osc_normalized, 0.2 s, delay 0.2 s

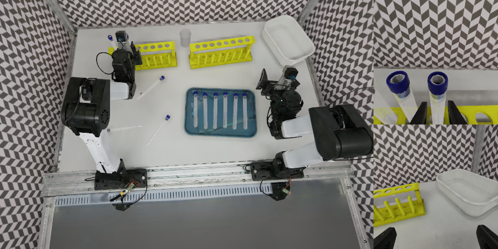R 361 -319 139, 99 -13 -10, -14 -99 -7, 92. L 537 261 125, 98 4 -20, 4 -100 0, 26. Camera -46 52 836, 30 -2 -95, -6 -100 0

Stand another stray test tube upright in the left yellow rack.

[0.000, 0.000, 0.000, 0.000, 0.000, 0.000, -1.00, -0.222, -0.033, 0.054, 0.002, 0.101, -0.054, 0.46]
